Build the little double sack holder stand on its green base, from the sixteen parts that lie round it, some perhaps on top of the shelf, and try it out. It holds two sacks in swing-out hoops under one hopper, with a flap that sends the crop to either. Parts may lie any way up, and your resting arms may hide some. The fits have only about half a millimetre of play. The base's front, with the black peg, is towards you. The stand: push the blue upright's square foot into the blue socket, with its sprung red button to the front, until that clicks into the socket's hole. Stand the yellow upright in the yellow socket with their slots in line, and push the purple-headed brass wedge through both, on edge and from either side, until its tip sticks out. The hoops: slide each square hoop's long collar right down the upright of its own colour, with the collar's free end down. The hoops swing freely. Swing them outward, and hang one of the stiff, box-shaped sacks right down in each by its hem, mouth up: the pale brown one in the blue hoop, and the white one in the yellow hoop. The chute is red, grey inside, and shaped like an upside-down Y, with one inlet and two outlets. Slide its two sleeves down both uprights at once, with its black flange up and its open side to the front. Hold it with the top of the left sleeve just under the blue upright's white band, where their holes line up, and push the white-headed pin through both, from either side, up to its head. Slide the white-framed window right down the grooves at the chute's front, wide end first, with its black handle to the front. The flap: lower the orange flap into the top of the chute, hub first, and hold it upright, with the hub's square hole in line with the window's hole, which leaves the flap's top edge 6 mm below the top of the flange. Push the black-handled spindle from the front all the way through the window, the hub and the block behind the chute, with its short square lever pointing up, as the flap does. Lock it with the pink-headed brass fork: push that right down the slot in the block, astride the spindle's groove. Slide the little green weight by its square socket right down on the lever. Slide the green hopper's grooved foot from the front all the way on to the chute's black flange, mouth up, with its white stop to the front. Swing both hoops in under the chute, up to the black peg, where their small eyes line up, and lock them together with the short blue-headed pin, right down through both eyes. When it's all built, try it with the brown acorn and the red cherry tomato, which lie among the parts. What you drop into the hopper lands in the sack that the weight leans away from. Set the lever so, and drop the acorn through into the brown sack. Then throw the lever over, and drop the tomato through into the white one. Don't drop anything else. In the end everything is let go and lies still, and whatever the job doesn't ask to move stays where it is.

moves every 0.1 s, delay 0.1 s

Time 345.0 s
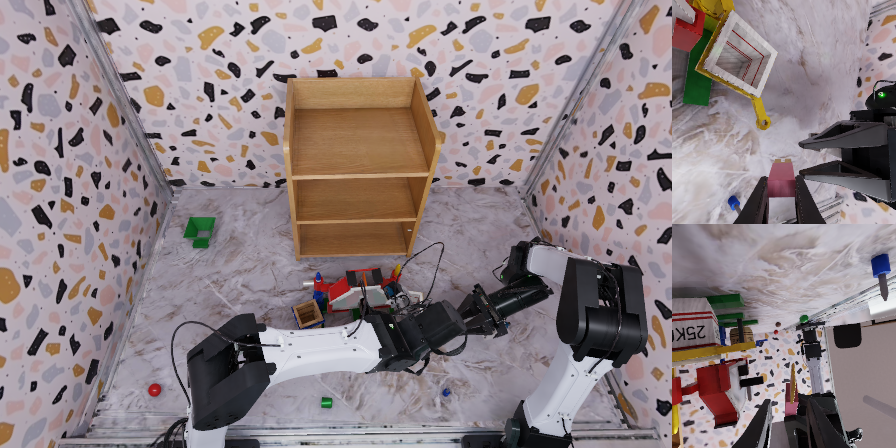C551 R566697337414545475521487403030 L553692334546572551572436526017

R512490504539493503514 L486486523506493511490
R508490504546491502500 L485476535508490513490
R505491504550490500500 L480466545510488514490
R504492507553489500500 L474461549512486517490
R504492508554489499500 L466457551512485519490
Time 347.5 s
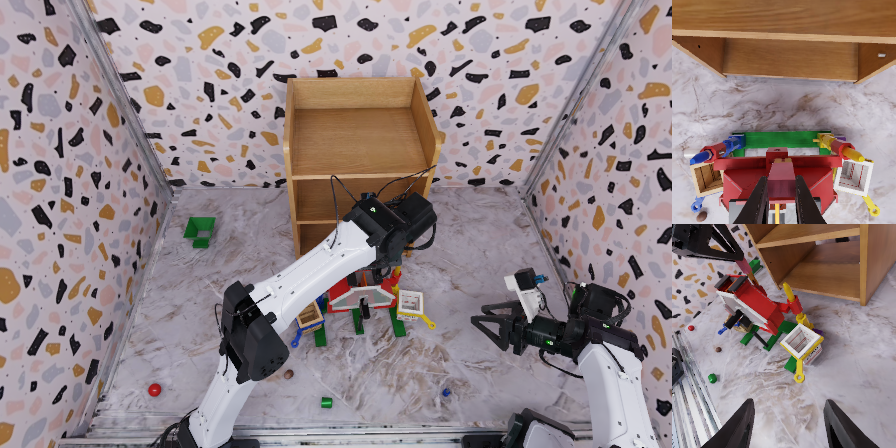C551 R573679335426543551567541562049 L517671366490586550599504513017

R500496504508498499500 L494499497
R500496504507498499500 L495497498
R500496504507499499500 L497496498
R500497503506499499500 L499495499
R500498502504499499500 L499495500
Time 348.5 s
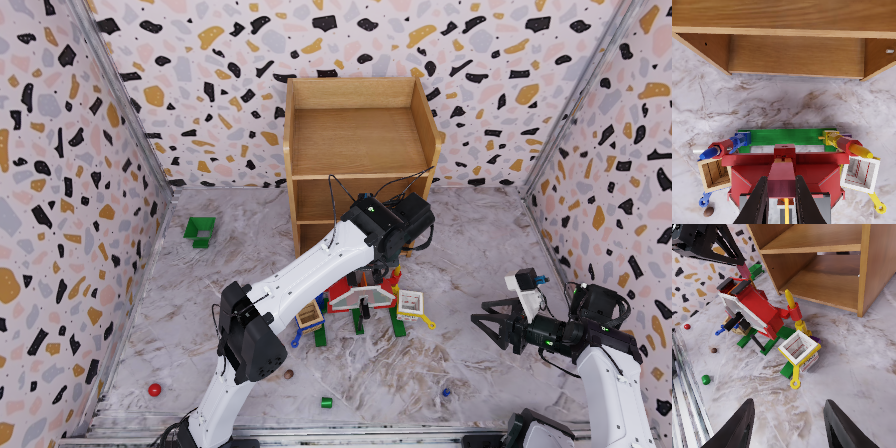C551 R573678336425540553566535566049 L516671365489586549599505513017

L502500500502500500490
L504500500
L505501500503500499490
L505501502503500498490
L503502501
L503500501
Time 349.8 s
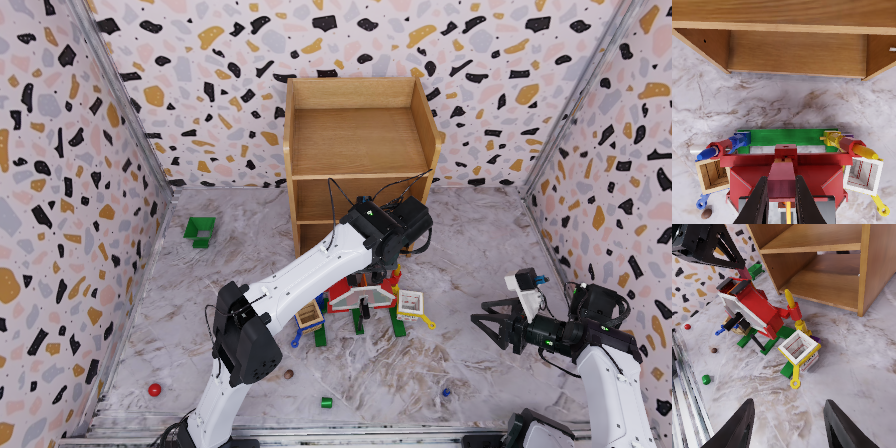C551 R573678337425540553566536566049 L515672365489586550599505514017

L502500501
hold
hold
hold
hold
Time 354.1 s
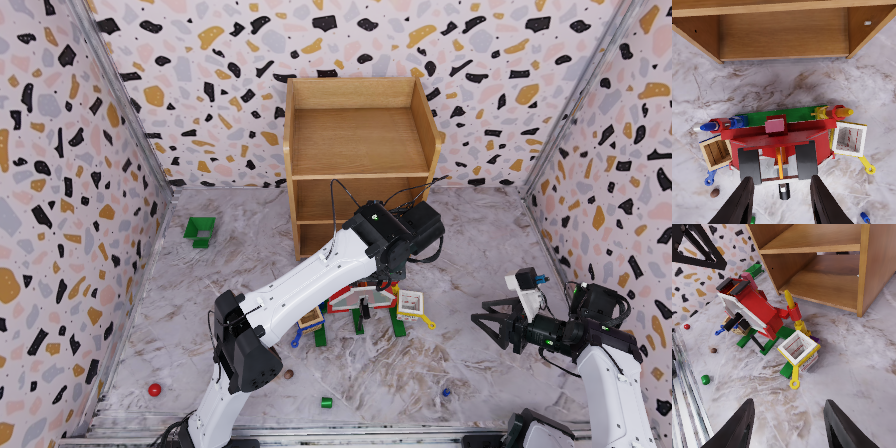C551 R573678337425540553566535566049 L519666354495589546600505501039

L525513444482542505500
L516519451485545506500
L508522456488547507500
L501528461490548507500
L498532463492549506500
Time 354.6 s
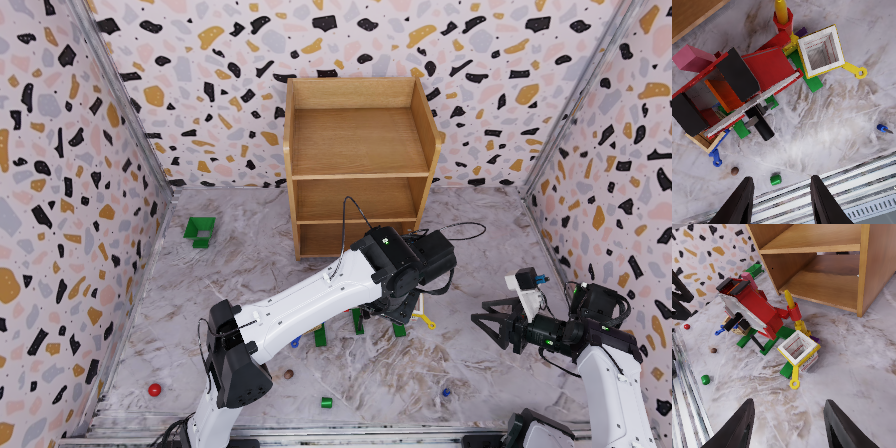C551 R573678337425540553566535566049 L524672335503596528587512453039

L493537463492550505500
L491540462492551504500
L487542461492551502500
L484543460492552501500
L480545461493550500500
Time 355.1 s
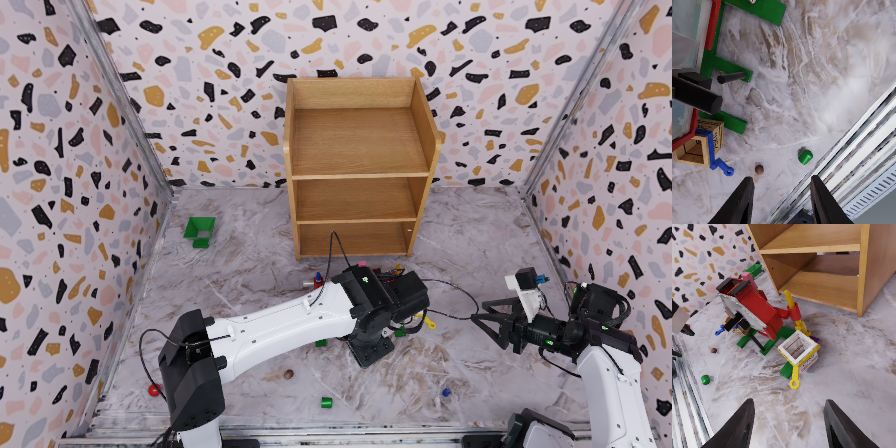C551 R573678337425540553566535566049 L514688321503599516546513412039

L479546462494547499500
L483547469495537497500
L489546476497528496500
L491540481495517499500
L489533483493510503500
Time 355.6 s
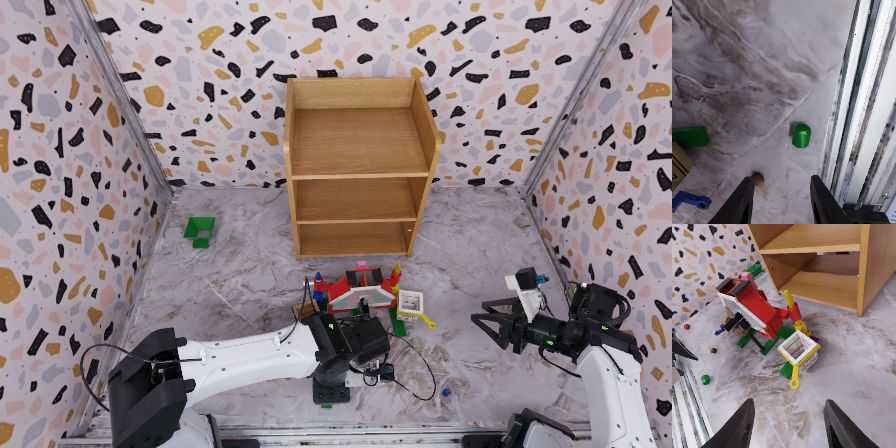C551 R573678337425540553566535566049 L500706309503599510502510401039

L495520487493506503500
L498513490493504502500
L501509491494503501500
L501509491494502501500
L501509490494502501500
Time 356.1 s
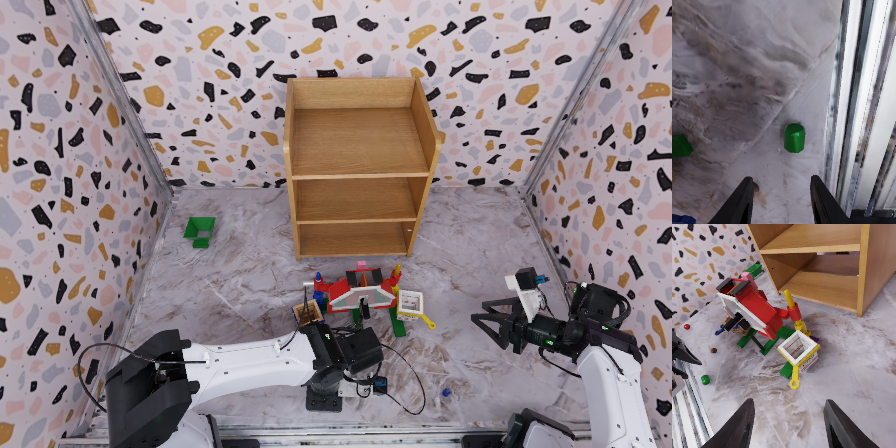C551 R573678337425540553566535566049 L498710307501600510496510401039

L500509491494501501500
L500508491494501501500
L500506494496501501500
L500503496
hold
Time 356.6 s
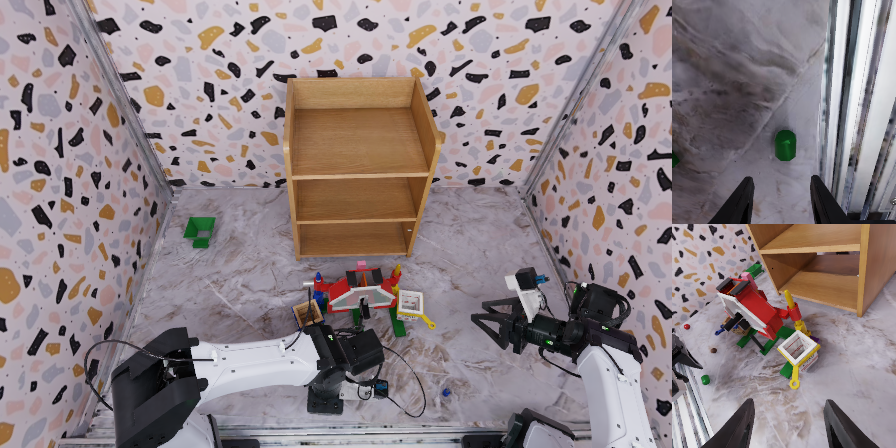C551 R573678337425540553566535566049 L499712306501600505495505400039

hold
hold
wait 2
L500506502
L500512504499500500500
L501519504
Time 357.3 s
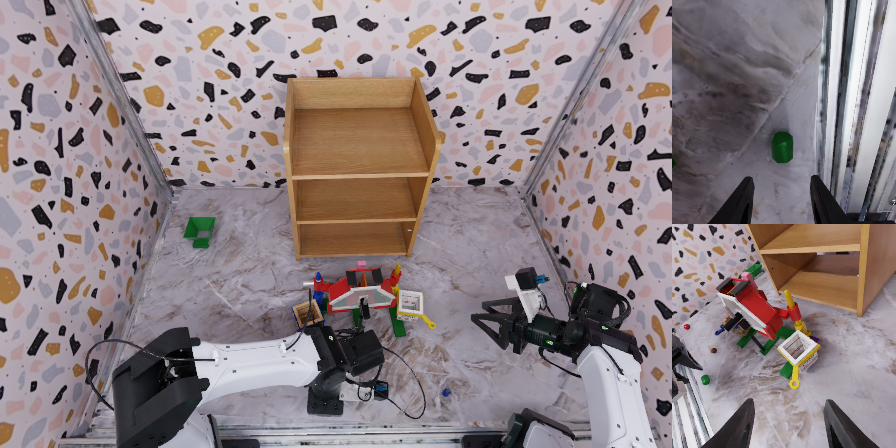C551 R573678337425540553566535566049 L499713305501600504494504400039

L503523503499501500500
L505523504
L506521505500501497500
L503515504500500498500
L500509502
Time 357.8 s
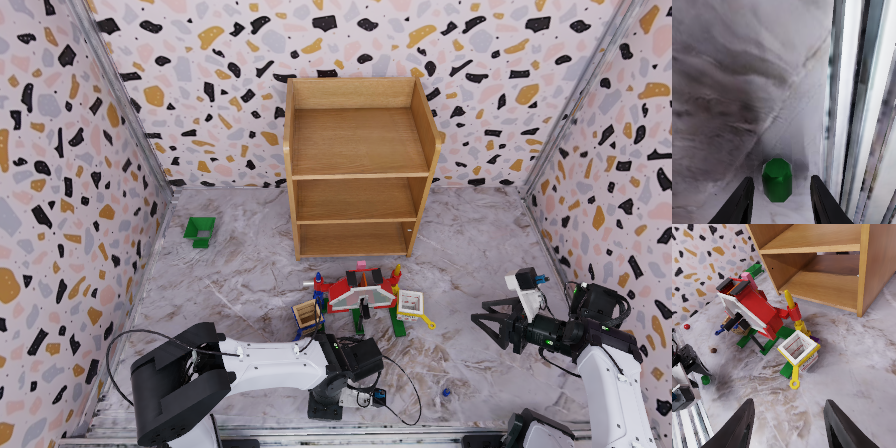C551 R573678337425540553566535566049 L498722305499600502492502400039

L500503502
L500501502
L501499503
L501499503
L500499503
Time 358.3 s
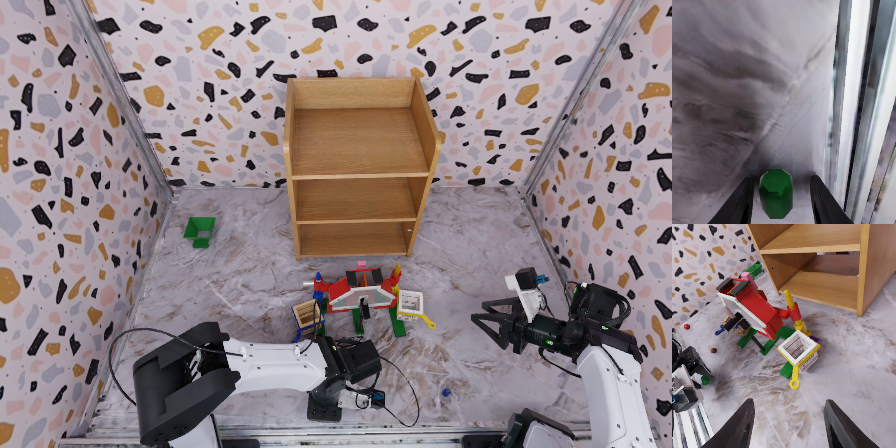C551 R573678337425540553566535566049 L498724305500600503492502400039

L500499502
hold
hold
hold
hold
L500499501500500500470
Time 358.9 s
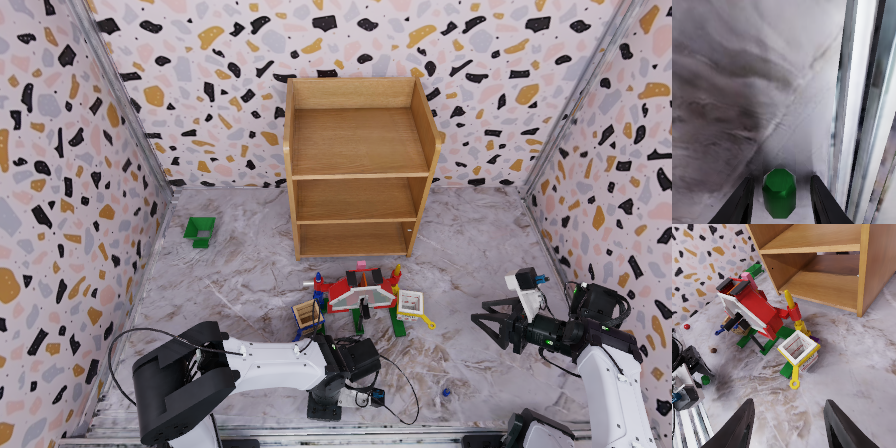C551 R573678337425540553566535566049 L498724305500600502492502400039

L500499500500500500470
L500499500500500500484
L500499500500500500491
L500499500500500500491
L501499500500500500491
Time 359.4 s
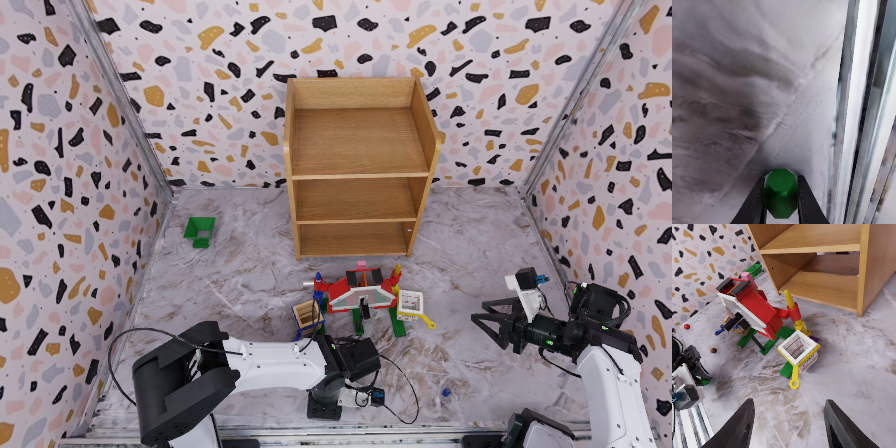C551 R573678337425540553566535566049 L498724305500600502493502400020

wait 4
L500491500
L500483500500500502490
L501476500500500501490
L502472500500500499490
L513477503502503491490
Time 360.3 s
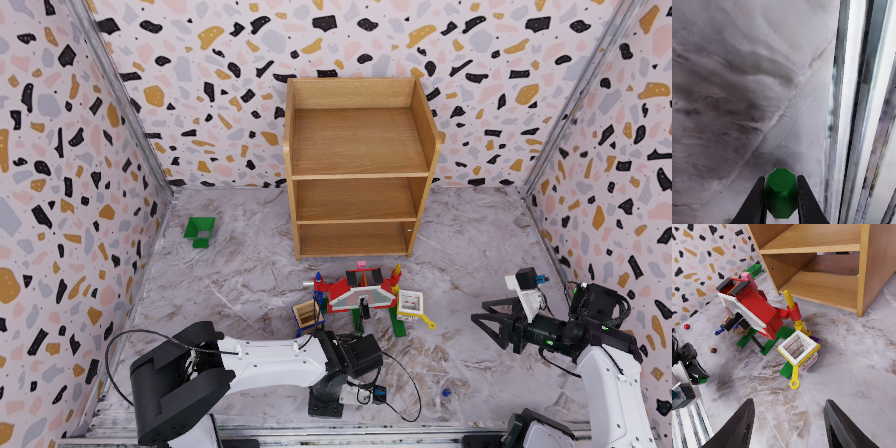C551 R573678337426540553566535566049 L499720306500600502492502400020

L525484505503505484490
L547485512506510474490
L566484518508513465490
R501500499500500501500 L573481521511520459490
R501500499500501501500 L574477523513524456490
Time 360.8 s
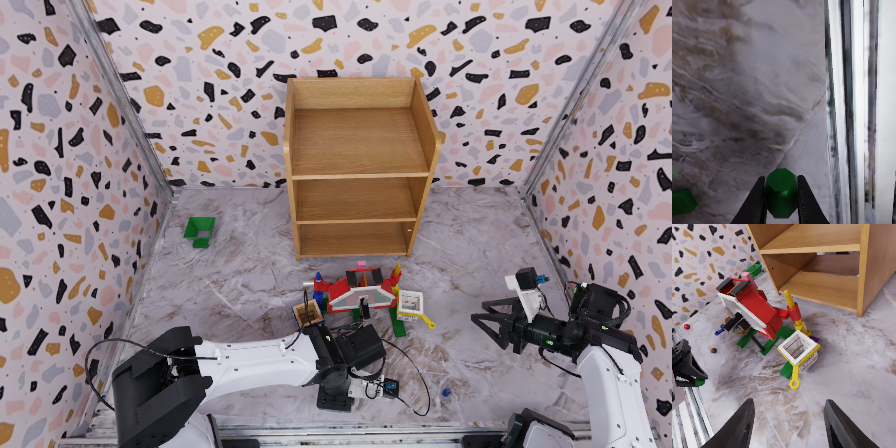C551 R573678337425540553566535566049 L510714308522597505485509402020

R498501503501498498495 L564475523518530457490
R494502507503494494495 L556471524522533457490
R480506508506486491500 L542471524527533459490
R468509509509478489500 L532469523531533460490
R454512505513471488500 L522466520535531462490
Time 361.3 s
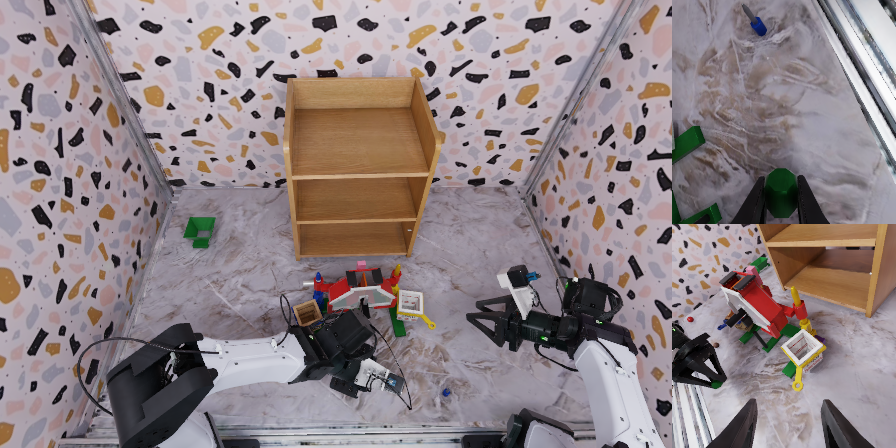C551 R569679337422542546561533572045 L525712316562578506464535413020

R447513503516468488500 L517463518538531463490
R440514497519466489500 L511458514542529464490
R436514492520465491500 L506454512545528465490
R438518485517469494500 L500455506547525468490
R441521481514473496500 L495454503547523470490
